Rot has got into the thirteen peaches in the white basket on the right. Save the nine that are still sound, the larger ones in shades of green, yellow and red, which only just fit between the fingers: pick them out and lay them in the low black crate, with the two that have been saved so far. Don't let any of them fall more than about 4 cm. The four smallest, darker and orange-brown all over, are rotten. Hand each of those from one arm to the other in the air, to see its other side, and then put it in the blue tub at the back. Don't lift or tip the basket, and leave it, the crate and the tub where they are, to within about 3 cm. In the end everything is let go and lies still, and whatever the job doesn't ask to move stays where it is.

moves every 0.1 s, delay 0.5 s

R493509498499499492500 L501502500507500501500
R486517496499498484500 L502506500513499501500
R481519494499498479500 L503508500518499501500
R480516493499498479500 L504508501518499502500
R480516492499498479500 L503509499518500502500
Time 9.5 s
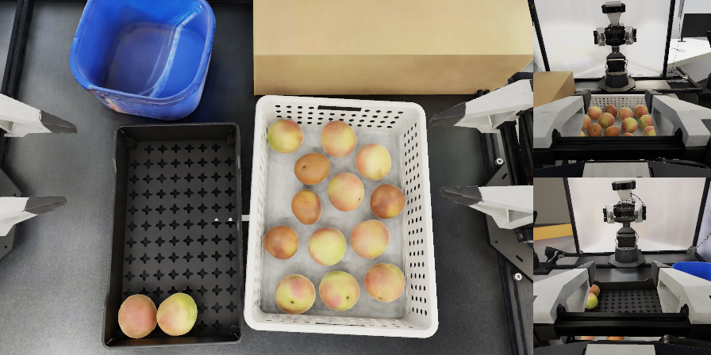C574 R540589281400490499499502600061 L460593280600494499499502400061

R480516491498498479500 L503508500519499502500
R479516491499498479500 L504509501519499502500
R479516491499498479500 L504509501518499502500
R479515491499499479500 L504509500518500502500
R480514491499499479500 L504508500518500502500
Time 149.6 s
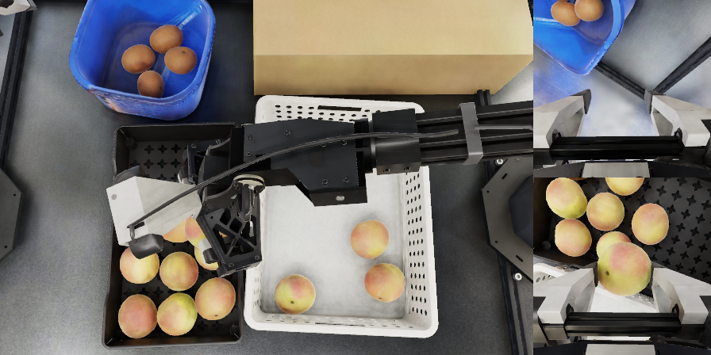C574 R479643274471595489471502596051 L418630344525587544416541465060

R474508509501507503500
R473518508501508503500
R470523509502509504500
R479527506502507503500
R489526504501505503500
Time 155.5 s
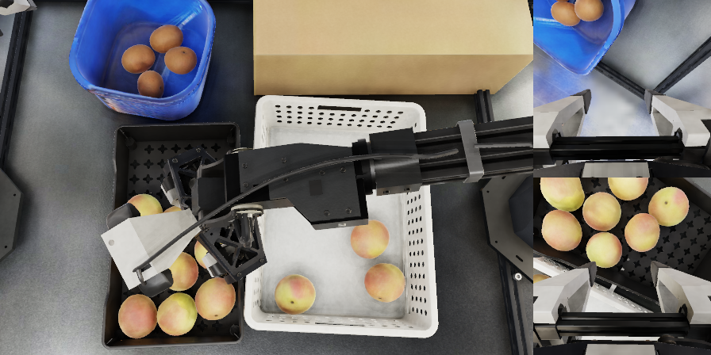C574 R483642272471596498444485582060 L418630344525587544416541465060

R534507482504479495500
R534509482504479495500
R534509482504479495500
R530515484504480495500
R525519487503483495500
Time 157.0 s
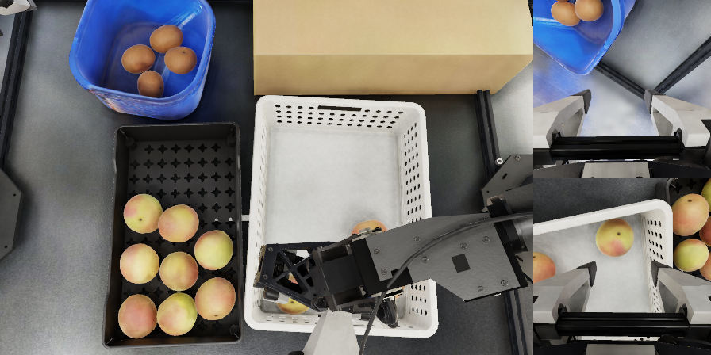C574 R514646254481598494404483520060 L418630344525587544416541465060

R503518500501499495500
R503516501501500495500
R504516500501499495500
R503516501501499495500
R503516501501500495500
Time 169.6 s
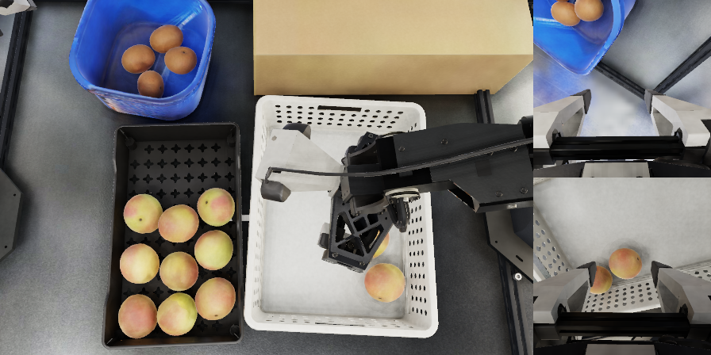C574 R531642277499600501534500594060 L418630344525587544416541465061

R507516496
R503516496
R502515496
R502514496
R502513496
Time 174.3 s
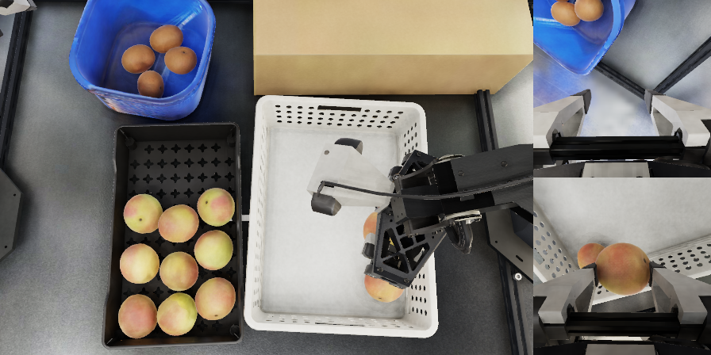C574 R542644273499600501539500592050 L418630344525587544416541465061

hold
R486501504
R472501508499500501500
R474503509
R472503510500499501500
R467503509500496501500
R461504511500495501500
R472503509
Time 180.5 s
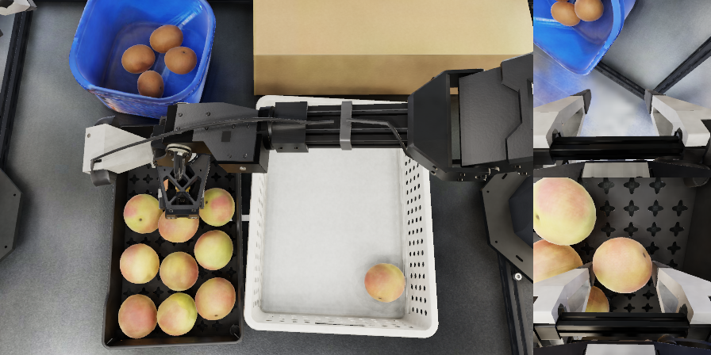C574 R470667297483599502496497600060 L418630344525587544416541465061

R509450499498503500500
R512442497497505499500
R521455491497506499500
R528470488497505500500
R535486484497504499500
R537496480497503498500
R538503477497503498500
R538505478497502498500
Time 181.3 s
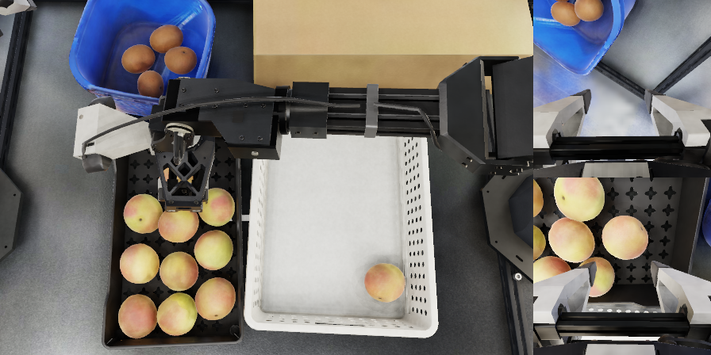C574 R475648296484599501500499600060 L418630344525587544416541465061

R527506484498501498500
R527507485498501497500
R532509482498502497500
R537508479498502497500
R526508483498501498500
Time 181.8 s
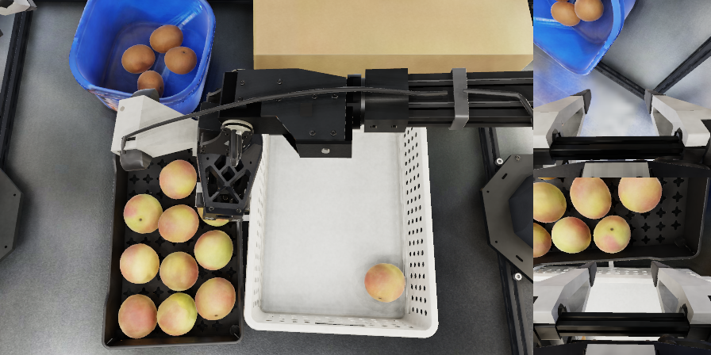C574 R490642289484599497505503600060 L418630344525587544416541465061

R527509484498501497500
R532510483498501496500
R538509480498501496500
R527510484498500497500
R528510485498500496500
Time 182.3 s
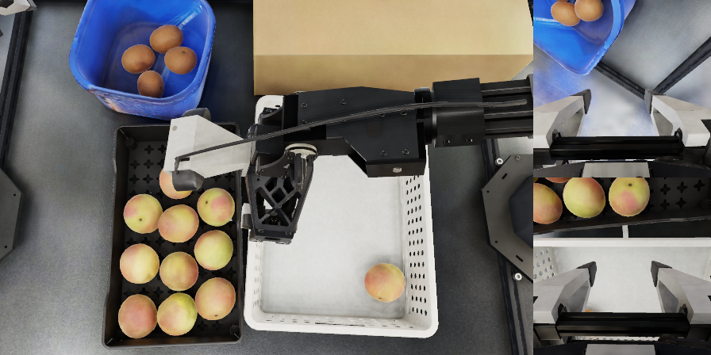C574 R503641282485599495506506600060 L418630344525587544416541465061

R533512483498500495500
R538511481498500495500
R527511485498500496500
R528511486499499496500
R533511484499499495500
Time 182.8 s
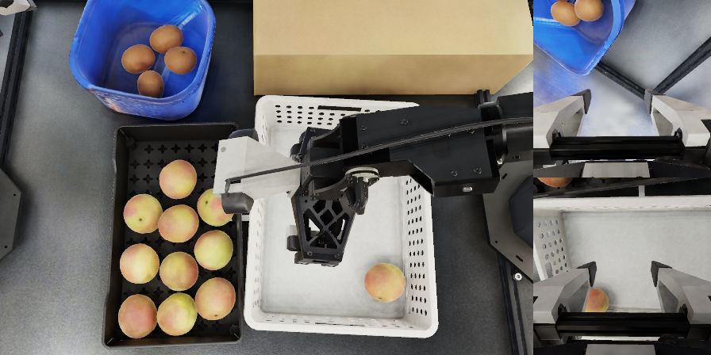C574 R515641276486599493507508599060 L418630344525587544416541465061

R539511480498498495500
R529512485499499495500
R528516486499498495500
R529520486499498494500
R530520485499497494500
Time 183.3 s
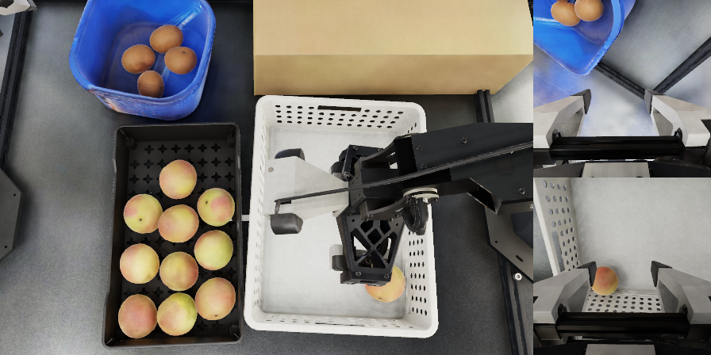C574 R529641270488599490506511599060 L418630344525587544416541465061

R526519486500497494500
R516516492500499495500
R511520494500500495500
R507523496500500495500
R506524496501500495500
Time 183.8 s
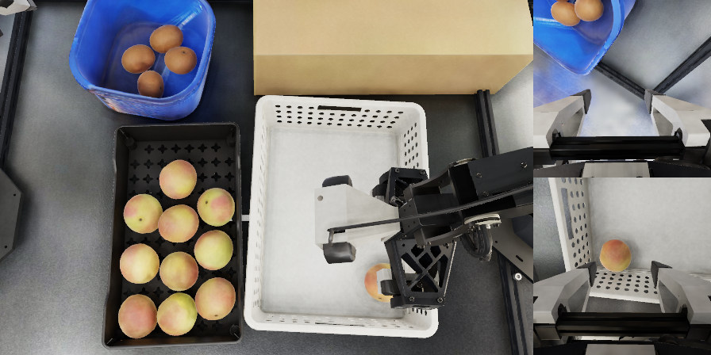C574 R541642263490599487502513599060 L418630344525587544416541465061

R506524496501500494500
R506524497501500494500
R506523497501500494500
R507523497501501494500
R507523497501500494500
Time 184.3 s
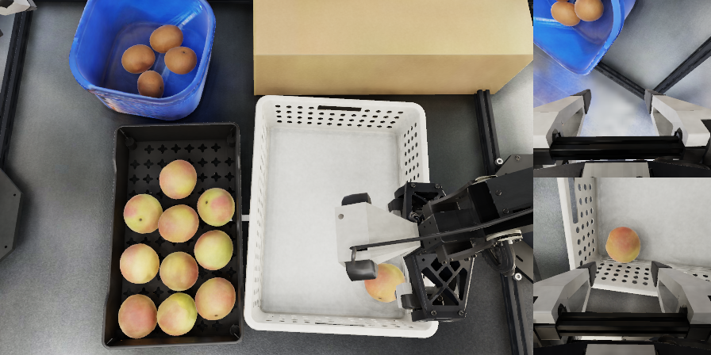C574 R545645260490599486500514599060 L418630344525587544416541465061

R506520498501500494500
R506518499501501494500
R505516499501500495500
R505516499501500495500
R505515499501500494500
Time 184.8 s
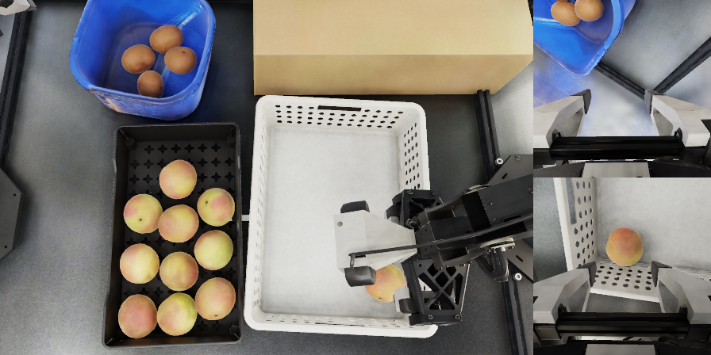C574 R545649259491599486500514599060 L418630344525587544416541465061

R505515499501500494500
R505511500501500496500
R503506500
R501503500
R501502500
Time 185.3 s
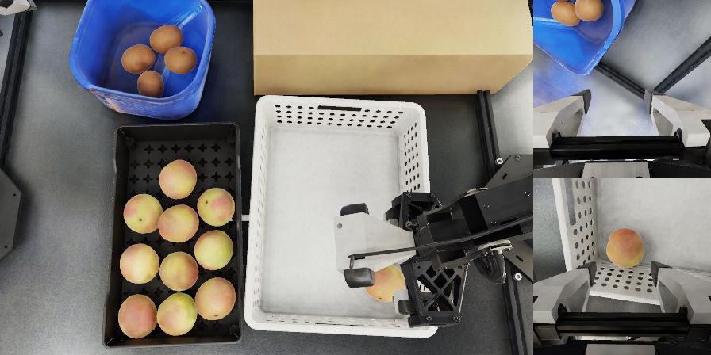C574 R546651259492599486500514599060 L418630344525587544416541465061

R500501500
hold
hold
R500509499
R500519498
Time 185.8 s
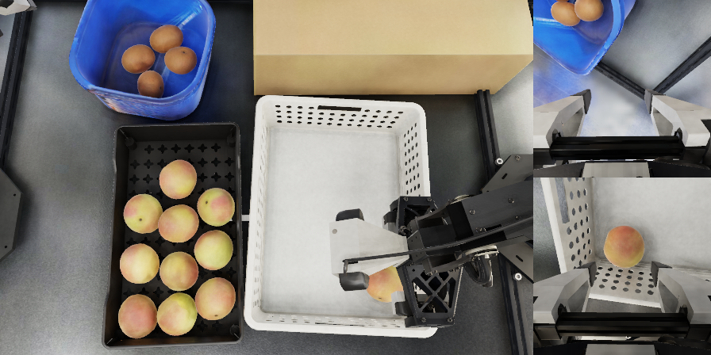C574 R547654259496599486501514599060 L418630344525587544416541465061

R500524496500499500500
R500526496
R500523497500497500500
R499519497
R500513498500498500494
R500510498500499500494
R501505499500499500488
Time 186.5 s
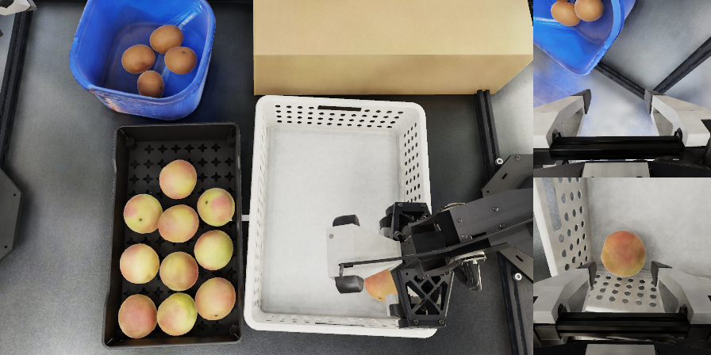C574 R547661258496599487501513599060 L418630344525587544416541465061

R501503499500498500488
R500501500500499500488
R500500500500499500488
R499492500500499500488
R497483500500500500494
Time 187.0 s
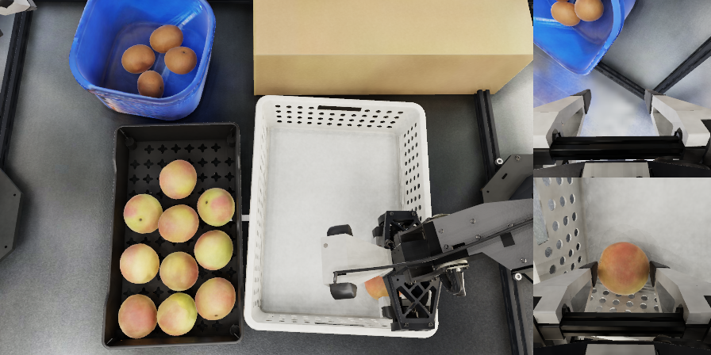C574 R546667257496599487500513599053 L418630344525587544416541465061

R497466503500501501494
R494451505499502502494
R494440507499503503504
R494436509499504503500
R493455507499503503500
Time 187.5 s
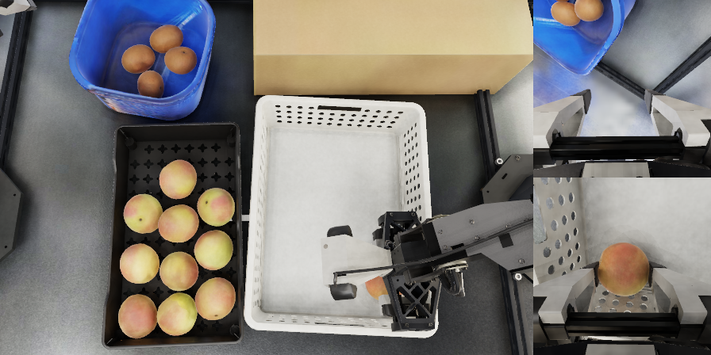C574 R548667257498599487499513599050 L418630344525587544416541465061

R494475504500502503500
R494488502
R494491502
R493492501
R494492501
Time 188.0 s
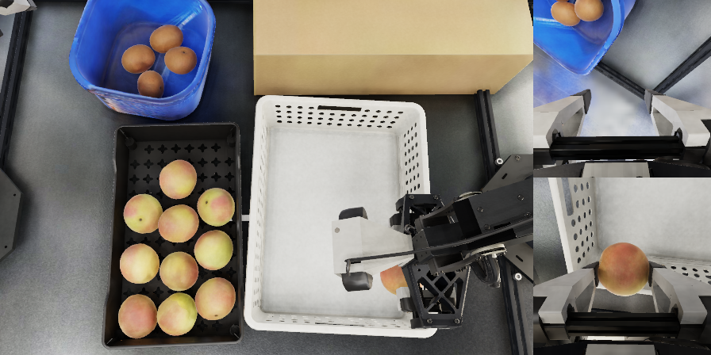C574 R548647259498599486501514599050 L418630344525587544416541465061

R495494501
R496496501
R498498501
hold
hold
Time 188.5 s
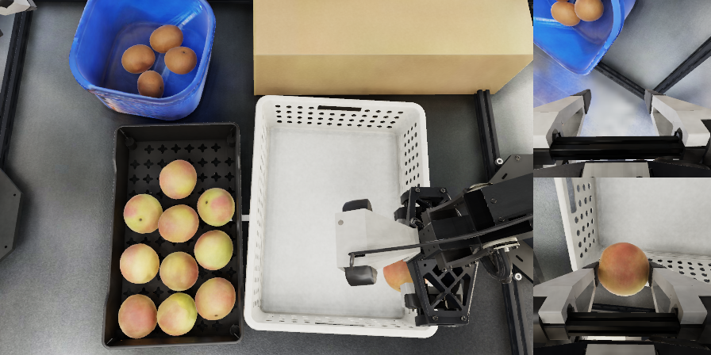C574 R547645259497599487502513599050 L418630344525587544416541465061

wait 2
R486500506500502501500
R472500512500504502500
R474502511500504501500
R471503513500503503500
R467503513501502503500
R462503515501502504500
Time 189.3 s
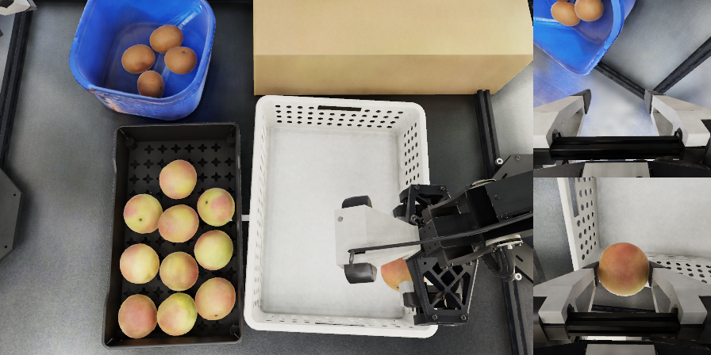C574 R545643260495599487503514599050 L418630344525587544416541465061

R472502512501501503500
R473503511501500503500
R468503512501500504500
R463503515502501504500
R473502512501501503500
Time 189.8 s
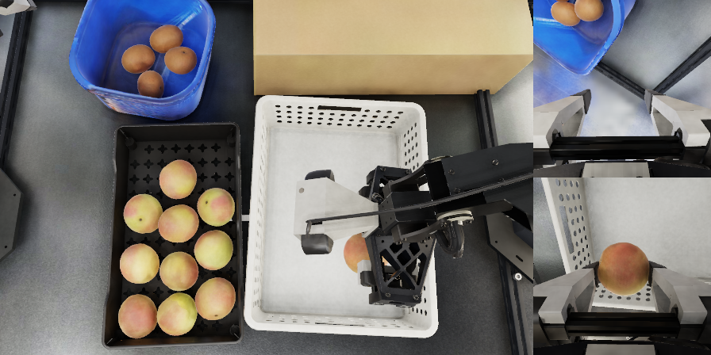C574 R531643267489599488509513599050 L418630344525587544416541465061

R472502511501499503500
R468502513502499504500
R462502516502499505500
R472501512502499504500
R472501511502499503500
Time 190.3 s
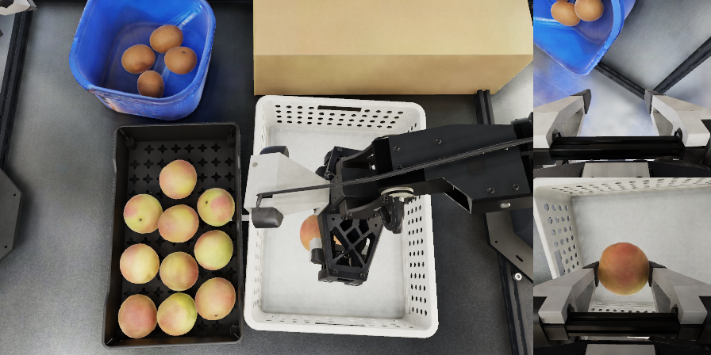C574 R518643273483598490511512599050 L418630344525587544416541465061

R467501512502499504500
R462501515502498504500
R473500512502499503500
R473500513502499503500
R468500513503498504500
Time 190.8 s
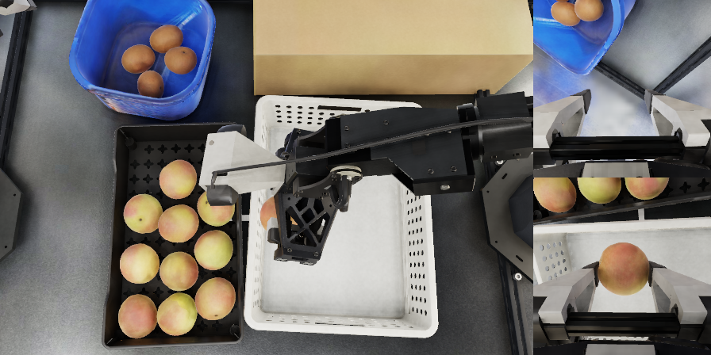C574 R505643278478597492510510599050 L418630344525587544416541465061

R462499515503497505500
R473499511502498503500
R472499512502498503500
R467498512503497504500
R462498515504497505500
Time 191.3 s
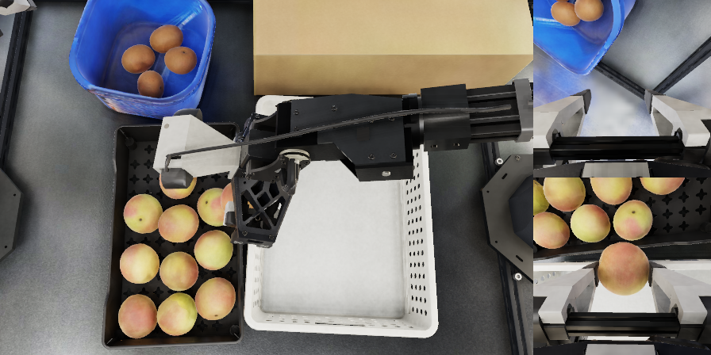C574 R491644284473596495509507599050 L418630344525587544416541465061

R472497511503498504500
R472497511503498504500
R468497512503497504500
R462496514503497505500
R473495511503497504500
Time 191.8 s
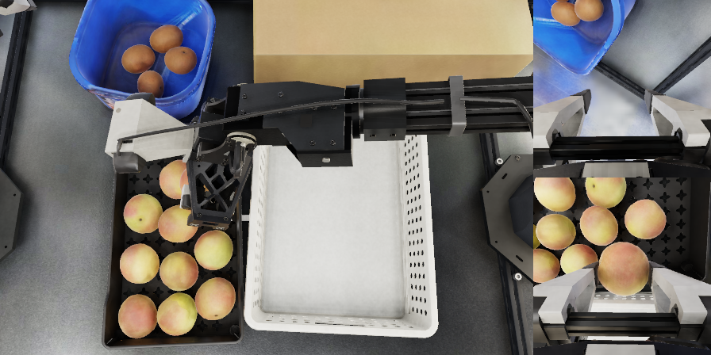C574 R477645291469595498506504600050 L418630344525587544416541465061

R476505510503497504500
R473513510504496505500
R470520511504496505500
R479521507503497505500
R490522503503497504500
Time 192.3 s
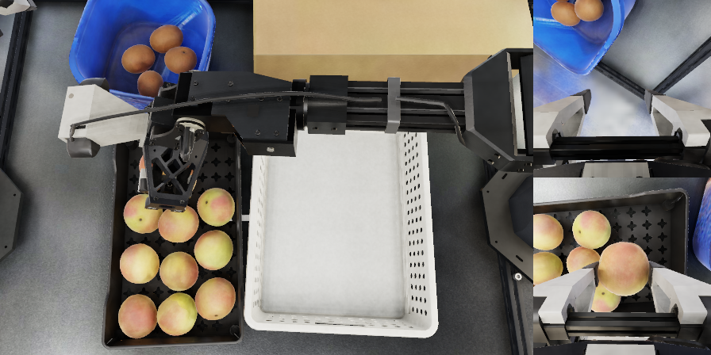C574 R464645297465594501504500600050 L418630344525587544416541465061

R495518501502497504500
R498518499502498502500
R500516498
R500509498
R501507497
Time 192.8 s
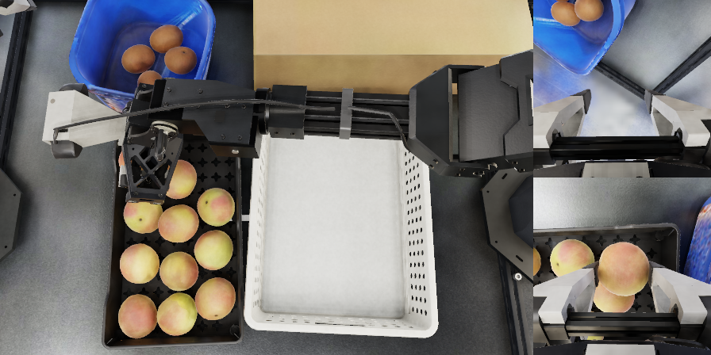C574 R455655301460592504500496600050 L418630344525587544416541465061

R501507497
R501507496
R501507497
R502507496
R501506497
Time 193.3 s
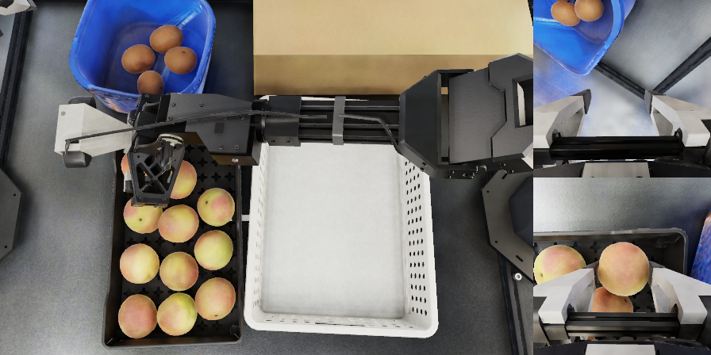C574 R454662302459591505499494600050 L418630344525587544416541465061

R501503497
R501502497500498500514
R502502497500498500512
R502501497500499500508
R501499497
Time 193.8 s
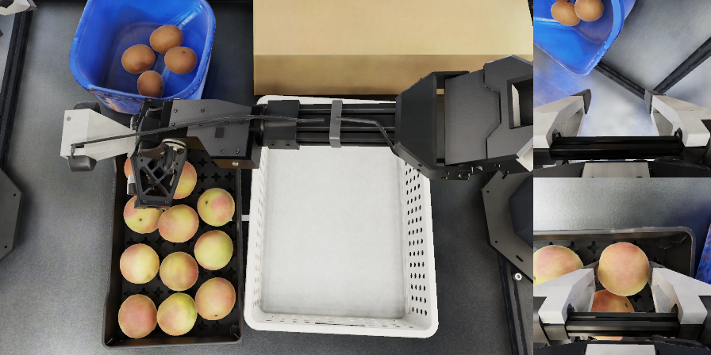C574 R454665302459591505499494600050 L418630344525587544416541465061

R501499497
R501499497
R501498498
R500497499
R499496500
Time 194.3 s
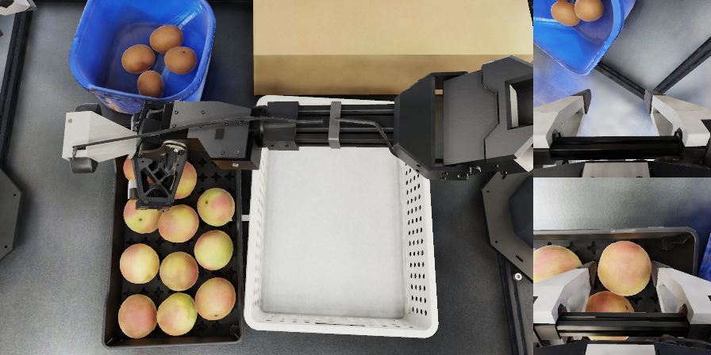C574 R454666301459591505498494600060 L418630344525587544416541465061

R499495499
R499495500
R499495500
R499495500
R499496499
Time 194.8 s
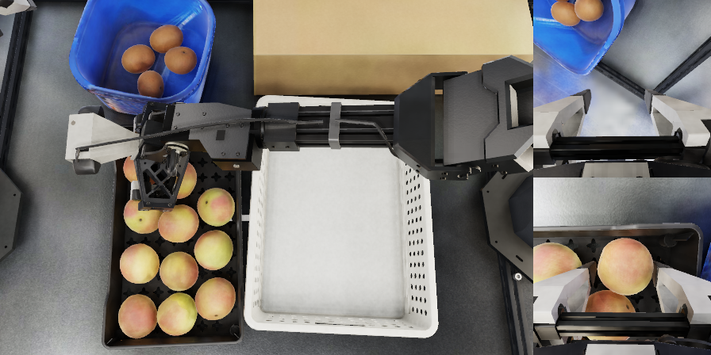C574 R455667301459591505498494600060 L418630344525587544416541465061

R499496500
R499497499
R499498500
R499498500
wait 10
R504489499
R509480499
R516465497
R523458497
R526453497
R527451497
R527452497
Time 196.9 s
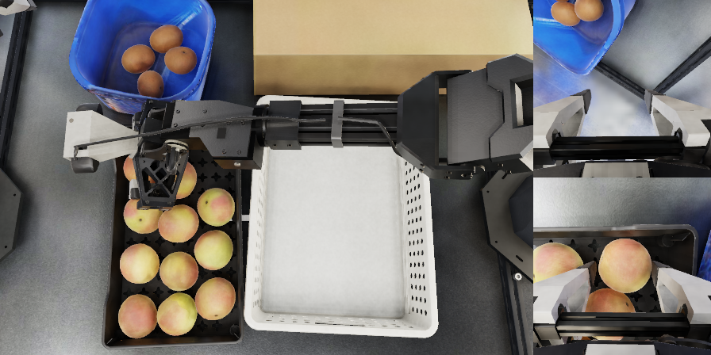C574 R455662301458591505498494600060 L418630344525587544416541465061

R528453496
R519473497
R510494498
R504508499
R503511499
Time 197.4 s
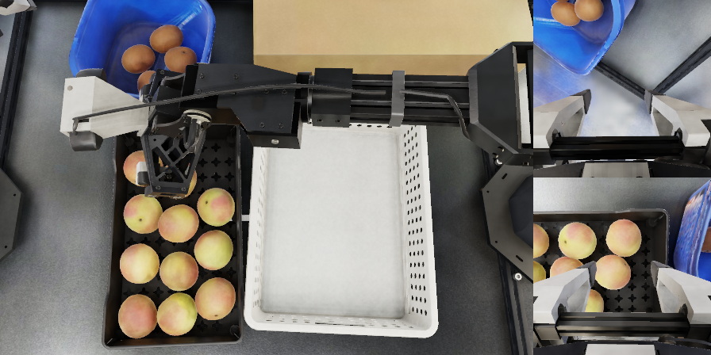C574 R465639300457590505498494600060 L418630344525587544416541465061

R503510499
R502509499
R501508499
R500507499
R500505499
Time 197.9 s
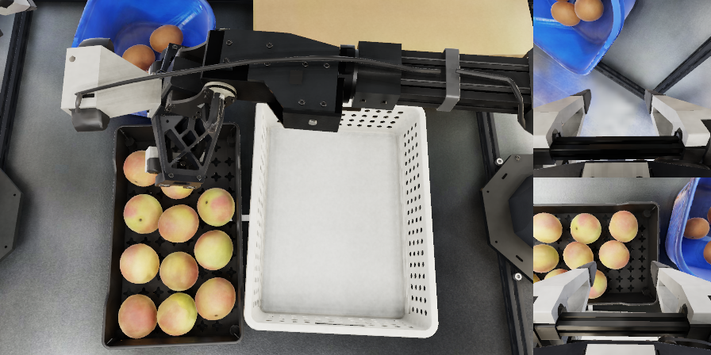C574 R469630300457590505498494600060 L418630344525587544416541465061

R500504500
R499503500
R499503500
R500503501
hold
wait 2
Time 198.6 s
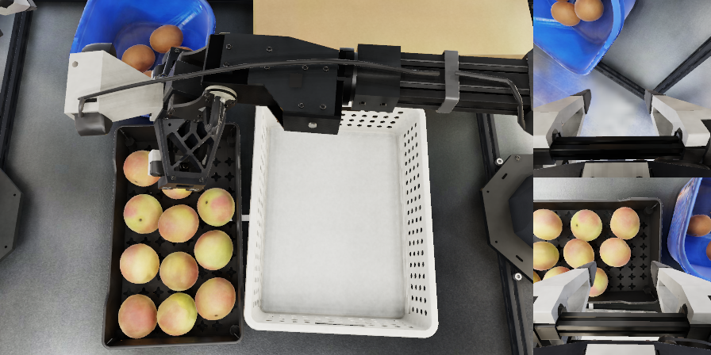C574 R470631299458591505498494600060 L418630344525587544416541465061

hold
hold
hold
hold
hold
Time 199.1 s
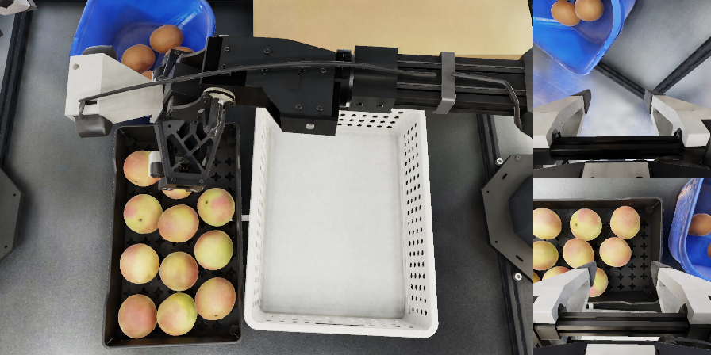C574 R470632299459591505498494600060 L418630344525587544416541465061

hold
hold
hold
hold
hold
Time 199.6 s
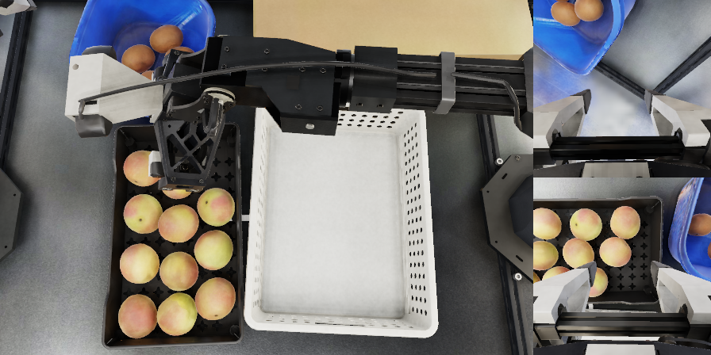C574 R470632299459591505498494600060 L418630344525587544416541465061

done
